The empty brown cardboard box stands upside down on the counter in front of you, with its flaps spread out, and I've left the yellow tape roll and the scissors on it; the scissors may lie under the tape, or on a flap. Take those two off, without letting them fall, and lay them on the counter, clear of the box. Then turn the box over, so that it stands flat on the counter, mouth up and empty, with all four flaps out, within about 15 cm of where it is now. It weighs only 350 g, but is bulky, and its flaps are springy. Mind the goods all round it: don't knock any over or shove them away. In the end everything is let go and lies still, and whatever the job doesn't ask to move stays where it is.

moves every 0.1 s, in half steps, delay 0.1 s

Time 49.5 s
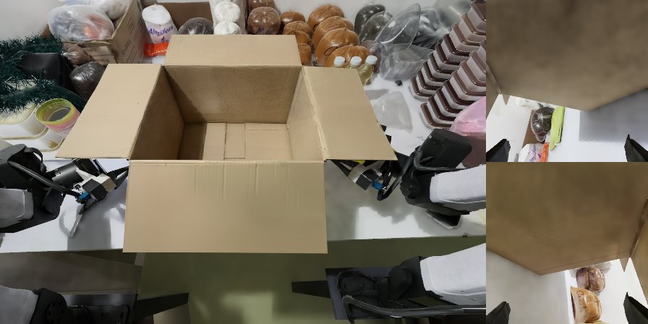C559 R555602325416510554510406532090 L421602321579510561513594468090

R501506499494502503500
L499504499
hold
hold
hold
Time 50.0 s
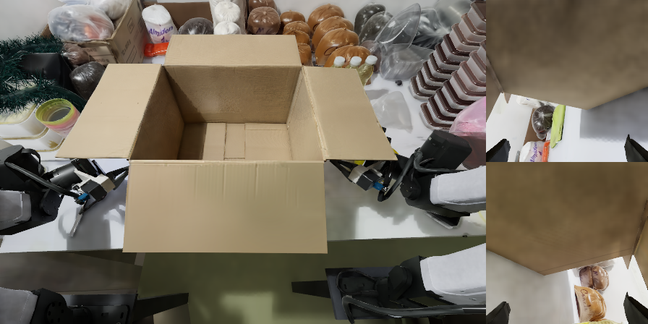C559 R555602325416510554511407535090 L420602321578510562513594468090

hold
hold
hold
hold
hold
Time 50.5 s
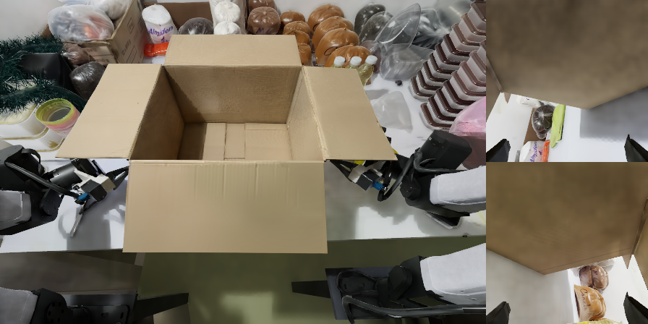C559 R555602325417510554512407535090 L420602321578510562513594468090

hold
hold
hold
hold
hold
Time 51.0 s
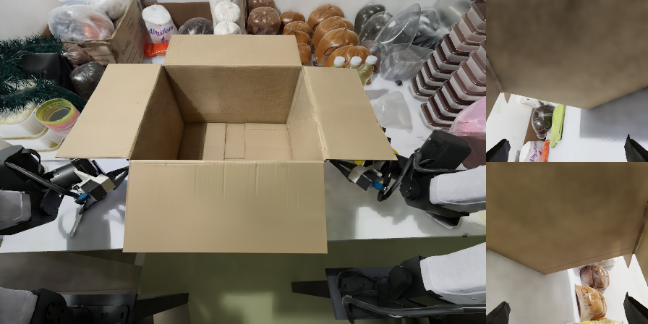C559 R555602325417510554512407535090 L420602321578510562513594468090

hold
hold
hold
hold
hold
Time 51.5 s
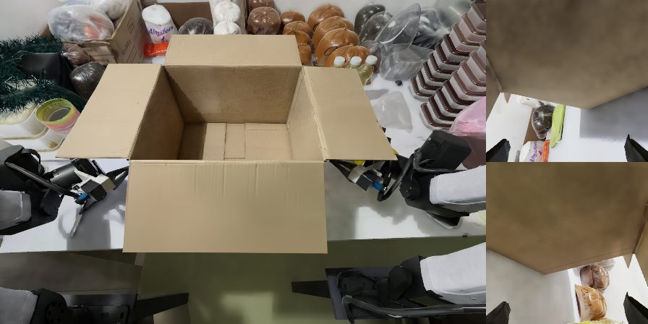C559 R555602325417510554512407535090 L420602321578510562513594468090

done
